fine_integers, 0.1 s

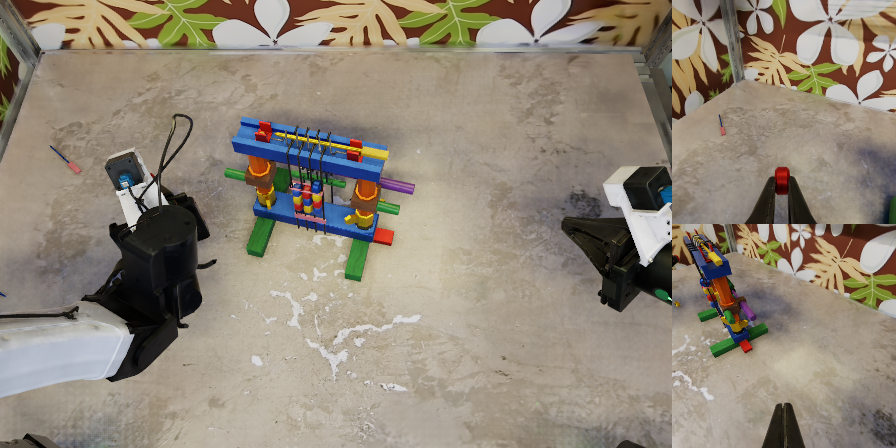R 277 -265 186, 69 60 -41, 66 -75 0, 0. L 363 243 136, 91 35 -23, 37 -93 5, 9. Camera -6 -5 720, 48 1 -88, 1 -100 -1
27674,-26485,18552,-22079,-8290,-14264,0,36331,24270,13584,-22668,-4794,-18187,916

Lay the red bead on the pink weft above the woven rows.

27666,-26474,18545,-22074,-8285,-14252,0,36285,19159,15906,-23230,-2137,-20884,0
